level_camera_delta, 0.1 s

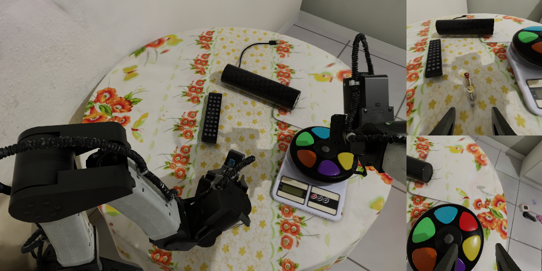R 323 555 437, 35 69 63, 94 -23 -26, 44. L 66 652 384, 36 37 86, 91 7 -41, 43. Camera 719, 0 80 61, 100 0 0

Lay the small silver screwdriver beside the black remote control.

R496501501497497502499 L481524460474523529501
